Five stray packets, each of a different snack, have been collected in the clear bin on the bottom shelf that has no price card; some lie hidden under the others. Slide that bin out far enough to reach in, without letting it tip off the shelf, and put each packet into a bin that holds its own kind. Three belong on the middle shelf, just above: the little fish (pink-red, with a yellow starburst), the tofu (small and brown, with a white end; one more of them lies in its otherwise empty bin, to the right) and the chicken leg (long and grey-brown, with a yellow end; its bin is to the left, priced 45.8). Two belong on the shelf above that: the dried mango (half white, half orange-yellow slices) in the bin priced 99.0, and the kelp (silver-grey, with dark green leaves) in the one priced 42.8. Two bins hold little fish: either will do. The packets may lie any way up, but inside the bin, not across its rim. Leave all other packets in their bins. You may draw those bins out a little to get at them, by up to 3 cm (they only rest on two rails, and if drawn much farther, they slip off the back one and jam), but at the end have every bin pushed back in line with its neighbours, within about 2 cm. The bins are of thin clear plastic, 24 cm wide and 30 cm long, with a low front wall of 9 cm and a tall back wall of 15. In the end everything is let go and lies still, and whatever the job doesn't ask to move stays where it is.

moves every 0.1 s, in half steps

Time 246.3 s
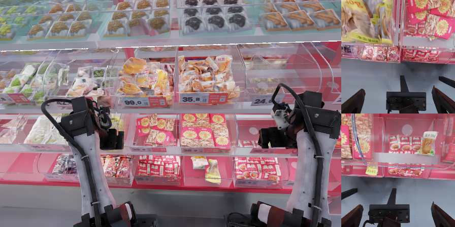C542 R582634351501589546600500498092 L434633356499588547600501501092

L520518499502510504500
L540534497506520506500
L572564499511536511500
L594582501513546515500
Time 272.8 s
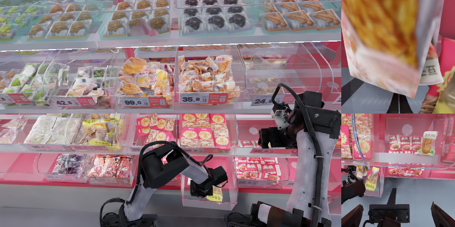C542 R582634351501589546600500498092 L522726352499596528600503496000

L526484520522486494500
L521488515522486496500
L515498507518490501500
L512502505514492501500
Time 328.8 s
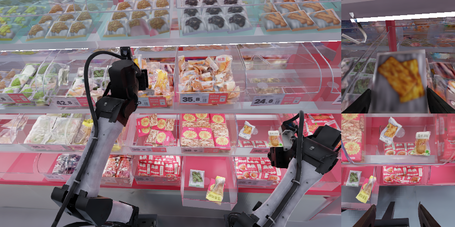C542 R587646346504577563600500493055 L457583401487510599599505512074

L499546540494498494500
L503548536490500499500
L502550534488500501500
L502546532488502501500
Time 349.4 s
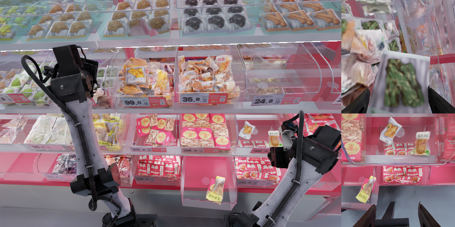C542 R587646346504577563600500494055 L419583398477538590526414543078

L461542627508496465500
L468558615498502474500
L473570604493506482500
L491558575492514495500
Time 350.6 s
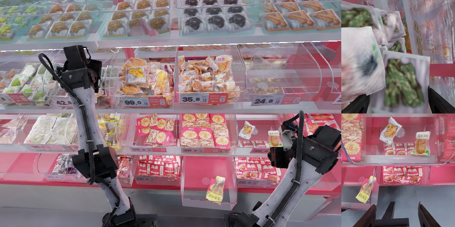C542 R587646346504577563600500494055 L415595417482544588524415547078

L510534525494512498500
L510534525494510498500
L510534525494510496500
L507528520494510496500
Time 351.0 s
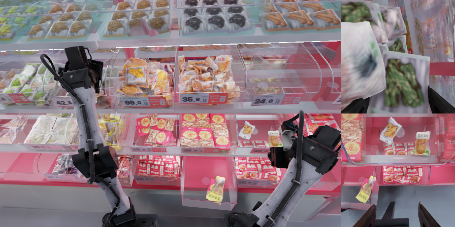C542 R587646346504577563600500494055 L416597419485545588525416548078

L503522516496506498500
L501516510
L498510504
L498508500
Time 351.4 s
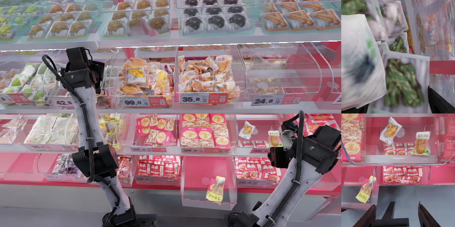C542 R587646346504577563600500494055 L416598420487546588526416548078

L498506500
L498504500
L498504500
L498504500
hold
L498504500
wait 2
L498502500498500500514
L498502500498500500513
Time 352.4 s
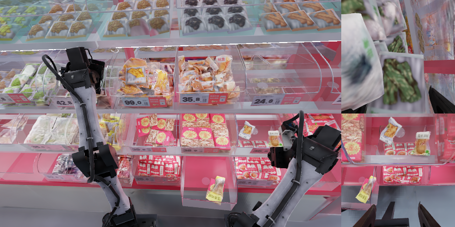C542 R587646346504577563600500494055 L417597420488545589526415546086

L498506498496500498507
L496512498
L496510500
L496508500
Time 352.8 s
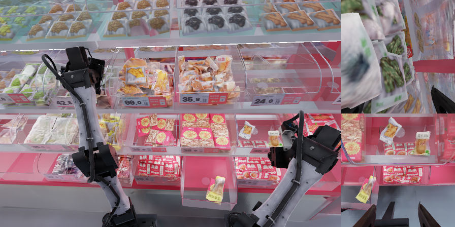C542 R587646346504577563600500494055 L417597420488545589526415546089

L496494496502498500500
L495480490508498499500
L497474486510498499500
L501468484512498497500
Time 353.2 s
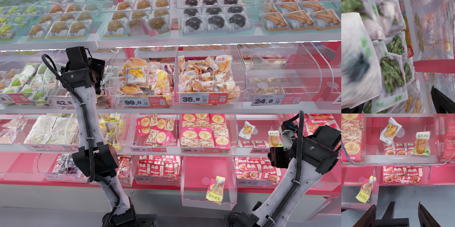C542 R587646346504577563600500494055 L417597420488545589526415547089

L499466482512498497500
L499464480514498497500
L499464482514498499500
L499464482512498499500
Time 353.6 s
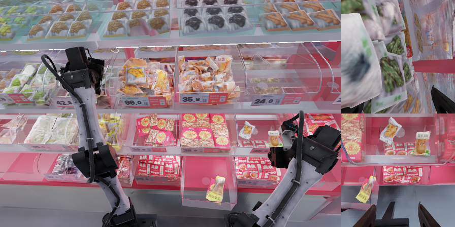C542 R587646346504577563600500494055 L417597420488544589525415546090

L499466482512498499500
L499466482512498499500
L499466482512498499500
L499466482512498499500
L499468484510498499500
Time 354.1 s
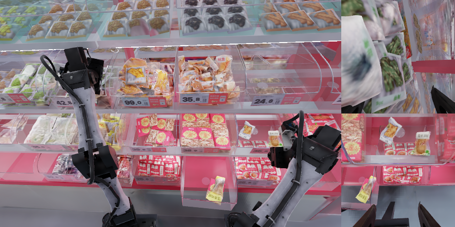C542 R587646346504577563600500494055 L416596419488543589524414545090

L501470486508498501500
L503476492506500502500
L506480494506500502500
L504482496
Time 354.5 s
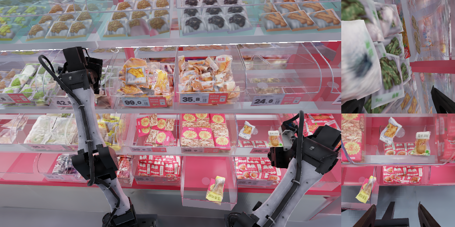C542 R587646346504577563600500494055 L416594418487542590524413543090

L504484496
L504492500
L502496502
L502496502
L500496502
L500496502
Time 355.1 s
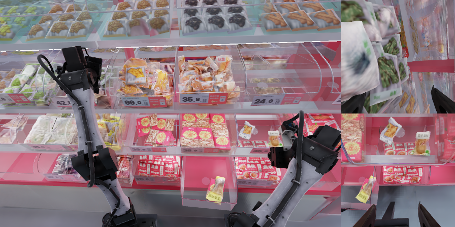C542 R587646346504577563600500494055 L417593418487540591524413542090

hold
hold
hold
hold
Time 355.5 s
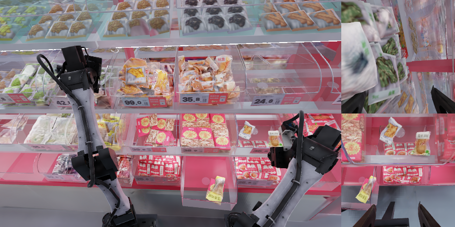C542 R587646346504577563600500494055 L417592417487540591525412542090

L498504502
L498504502
L500504502
L500504502
L498504502
L505480484504500504495
L512454467509502507495
L524432436513504513494
L533414407516506521494
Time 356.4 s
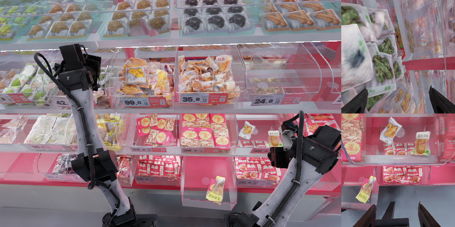C542 R587646346504577563600500494055 L418588413487536592527412539082

L549430378510512529494
L562448363505518536494
L578494356493526543494
L587536367483532547494
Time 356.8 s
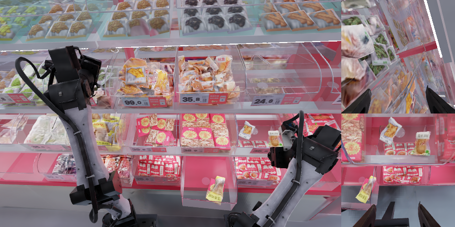C542 R587646346504577563600500494055 L428577389488529595544416532073

L596578391475540550494
L598600409474542552494
L599622425472544552494
L597634433472542552494
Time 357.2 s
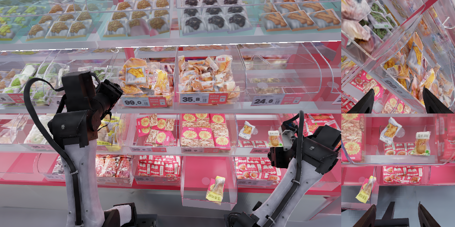C542 R587646346504577563600500494055 L448590371506537593569431523064

L592644441471538550494
L584648446475534548494
L577654458475528548494
L574654463479524548500
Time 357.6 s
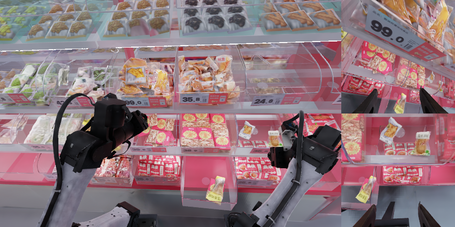C542 R587646346504577563600500494055 L468612360524551583587451505056

L576656469481520545500
L578658472483518545500
L580658472485518541506
L586658472485520539506
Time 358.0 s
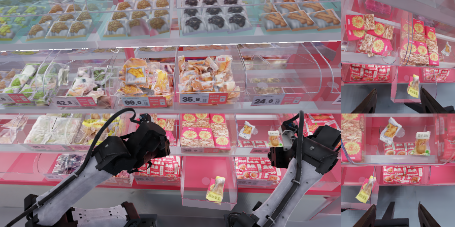C542 R587646346504577563600500494055 L484636354526564572595470491059

L586660470487522537507
L586658466486526535505
L582658464486528535507
L580660462484528535505
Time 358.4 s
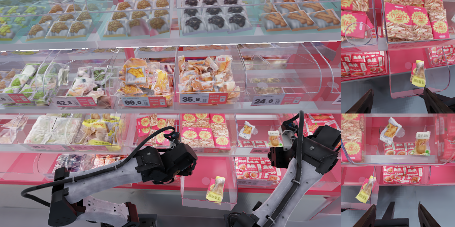C542 R587646346504577563600500494055 L502660349526573563596485478068

L580662462482530535506
L580666464480534535500
L583662476480536533500
L585656488478538532500
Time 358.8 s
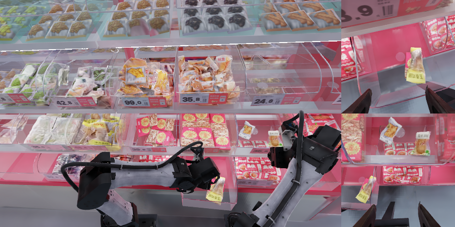C542 R587646346504577563600500494055 L520683347526581553593493465073

L580652498476538532500
L583644508474538530500
L578608521475532520500
L568586523479530514500
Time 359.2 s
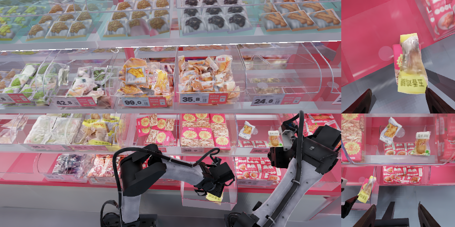C542 R587646346504577563600500494055 L534706349520590538587501451073

L545550517484524507500
L531526510488520503500
L518514505492514503500
L514514505494510502500
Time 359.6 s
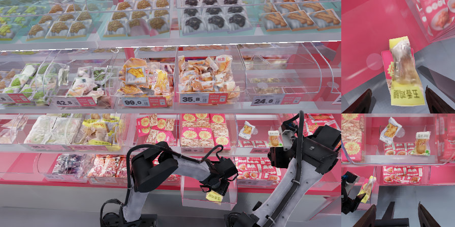C542 R587646346504577563600500494055 L540710351523592531583498444073

L504516504494506504500
L498516502496504506500
L496512502498504504500
L494510500498504504500
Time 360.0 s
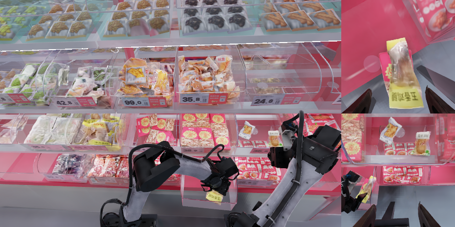C542 R587646346504577563600500494055 L541710352523592530582498443073

L492512499498504506500
L492512501498502504500
L492510501
L494508500
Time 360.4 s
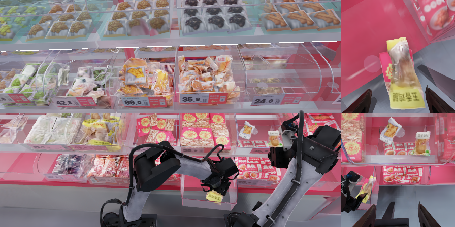C542 R587646346504577563600500494055 L540711352523593530582498443073

L496506498
L496504498
L496502498
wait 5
L510520495502502500500
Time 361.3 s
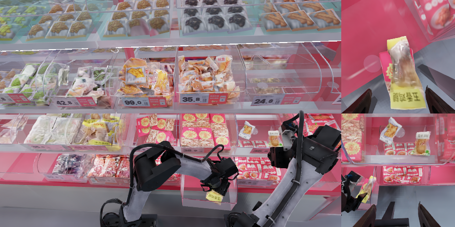C542 R587646346504577563600500494055 L540712352522593529582499442073

L522536492506502498500
L526552494508502495500
L520556495508502497500
L508550493506500502500
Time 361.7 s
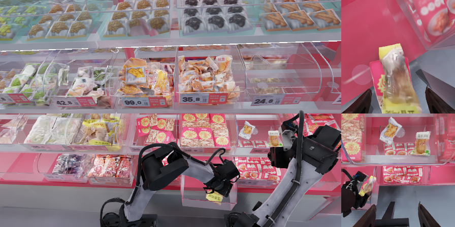C542 R587646346504577563600500494055 L545718353527591532581496442073

L496548494504500504500
L492542499
L492538499504498504500
L490532499502498506500
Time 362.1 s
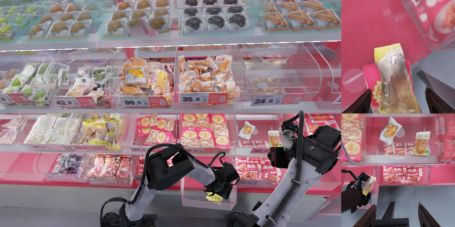C542 R587646346504577563600500494055 L545724354526591532581497442073

L488526501502498506500
L492516501
L496510500
L496508498
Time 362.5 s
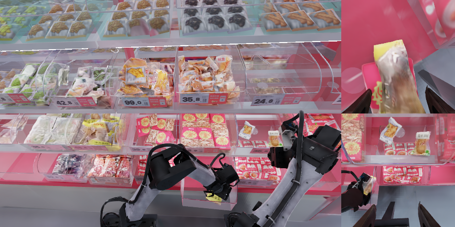C542 R587646346504577563600500494055 L545725353525591532582498442073

L496508498
L496506498504498500495
L496508498504498502495
L492508499502498502494
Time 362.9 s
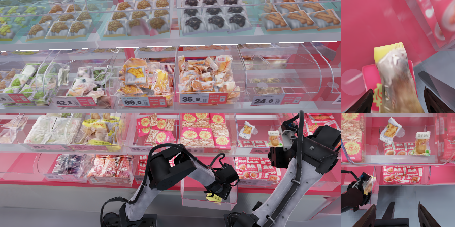C542 R587646346504577563600500494055 L545726354525591533582498442068

L492508497500498502494
L496504496500500502494
L498504494500500500494
L500504494498500500494
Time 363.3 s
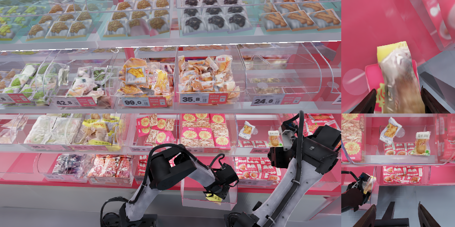C542 R587646346504577563600500494055 L544726355524591535582500443059

L500502494498500500494
L502502494498500500494
L502502494498502500494
L500502494498502500494
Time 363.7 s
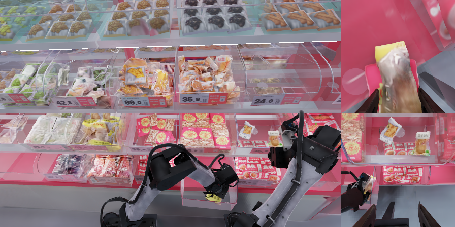C542 R587646346504577563600500494055 L544726354525591535582499443051

L500502494498502500494
L500502496498502500494
L500502496498502500494
L500502496498500500495
